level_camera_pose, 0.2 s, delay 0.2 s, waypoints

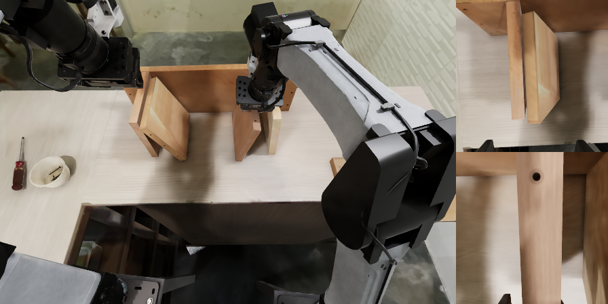R 54 427 360, -16 96 24, 99 16 3, 29. L -200 290 309, 1 92 39, 100 1 -3, 59. Camera 578, -1 88 48, 100 1 0
R513607340484596524599516503029 L450572327501592539600501497059

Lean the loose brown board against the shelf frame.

R517606341505596527600494504030 L450572327501592538600500497060
